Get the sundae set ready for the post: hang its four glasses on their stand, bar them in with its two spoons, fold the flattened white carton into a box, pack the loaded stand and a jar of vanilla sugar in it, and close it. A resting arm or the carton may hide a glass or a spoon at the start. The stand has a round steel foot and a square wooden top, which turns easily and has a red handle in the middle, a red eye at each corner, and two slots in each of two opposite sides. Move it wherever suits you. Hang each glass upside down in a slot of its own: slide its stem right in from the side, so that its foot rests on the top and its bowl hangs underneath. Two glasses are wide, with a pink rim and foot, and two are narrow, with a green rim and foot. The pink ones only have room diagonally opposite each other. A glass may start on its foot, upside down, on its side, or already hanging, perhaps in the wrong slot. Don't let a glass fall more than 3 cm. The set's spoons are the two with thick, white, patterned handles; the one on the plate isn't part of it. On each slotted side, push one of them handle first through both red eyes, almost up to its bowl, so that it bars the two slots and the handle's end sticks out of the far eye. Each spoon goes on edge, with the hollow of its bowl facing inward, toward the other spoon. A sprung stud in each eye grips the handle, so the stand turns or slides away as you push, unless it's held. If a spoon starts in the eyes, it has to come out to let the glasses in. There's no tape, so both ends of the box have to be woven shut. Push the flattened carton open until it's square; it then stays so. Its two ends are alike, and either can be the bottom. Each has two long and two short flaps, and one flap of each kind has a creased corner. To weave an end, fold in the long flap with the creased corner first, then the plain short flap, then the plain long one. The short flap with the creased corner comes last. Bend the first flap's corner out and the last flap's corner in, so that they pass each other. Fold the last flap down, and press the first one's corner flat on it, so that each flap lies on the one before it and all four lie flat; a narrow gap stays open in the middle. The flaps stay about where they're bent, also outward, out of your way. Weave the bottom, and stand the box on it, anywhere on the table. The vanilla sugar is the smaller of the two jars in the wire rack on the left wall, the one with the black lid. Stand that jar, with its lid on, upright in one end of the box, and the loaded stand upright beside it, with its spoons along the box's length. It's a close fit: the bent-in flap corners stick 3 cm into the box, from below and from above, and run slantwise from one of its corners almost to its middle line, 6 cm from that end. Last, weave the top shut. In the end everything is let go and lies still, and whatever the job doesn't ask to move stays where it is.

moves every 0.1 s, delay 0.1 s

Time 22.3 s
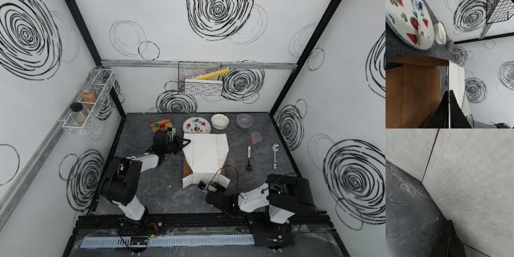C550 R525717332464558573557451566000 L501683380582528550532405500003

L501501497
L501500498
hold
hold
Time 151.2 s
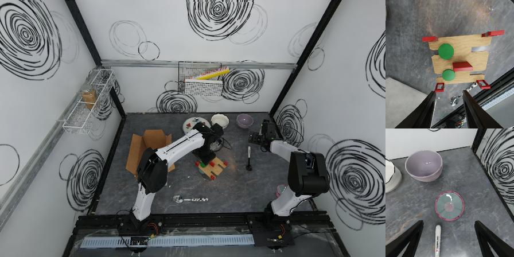C550 R607699399516572568597501477090 L518688352505600505567500425050

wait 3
L501507501
L502514502
L502523502500499500495
L501530501500499501495
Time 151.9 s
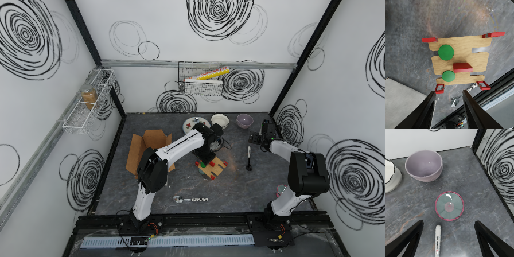C550 R607699399516572568597501477090 L519690352506600505567500425048

L501528501
L502523502
L503518503
L502516502
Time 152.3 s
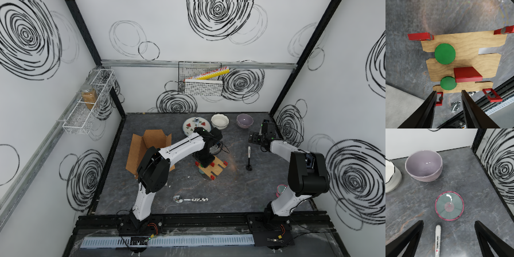C550 R607699399516572568597501477090 L519696352505600505567500425046

L501513501
L500511500
L500508500
L499507499
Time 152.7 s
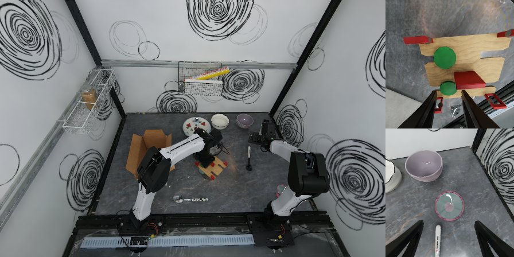C550 R607699399516572568597501477090 L519698352506600506567500425046

L498508499
L498508499
L499506499
L499503500
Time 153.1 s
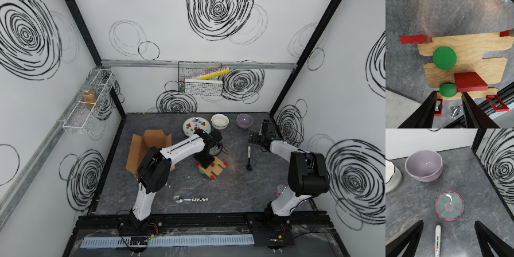C550 R607699399516572568597501477090 L519699352505600505567500425046

hold
hold
hold
hold
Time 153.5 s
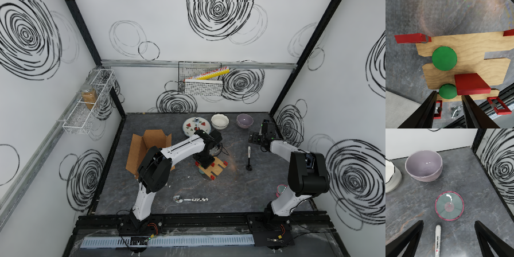C550 R607699399516572568597501477090 L519700352505600505567500426046

hold
L500501500
L500503500
L500503500
L499502500
L499502500
L499502500
L500502499500501500495
L500502500500501500495
L499502499500500500492
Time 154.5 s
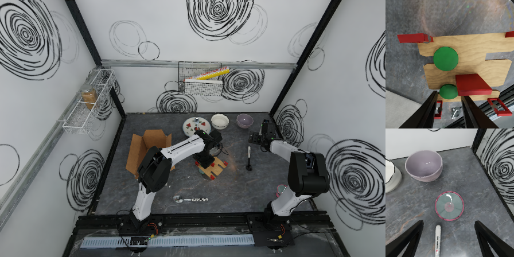C550 R607699399516572568597501477090 L519700352505600506567501426042

L499502499499500500492
L499502499499501500492
L499502499499501500492
L499502499499500501492
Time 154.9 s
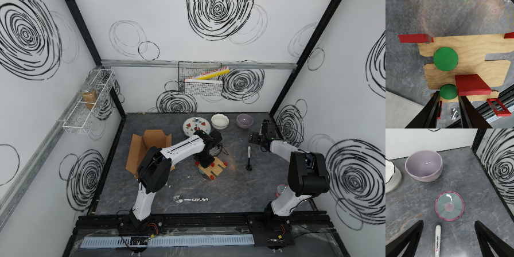C550 R607699399516572568597501477090 L519700352506600506567501426034

L499502499499500501495
L499502499499500501495
L499502499499500501506
L499502499
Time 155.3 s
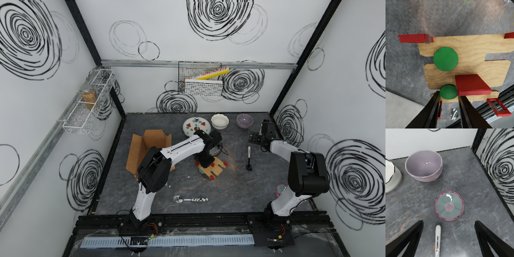C550 R607699399516572568597501477090 L519700352506600506567501426034

L499502499
L499502499
L499502499
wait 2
L499498501
L499494502
L496491504
L493489506
L490489510
L487488514
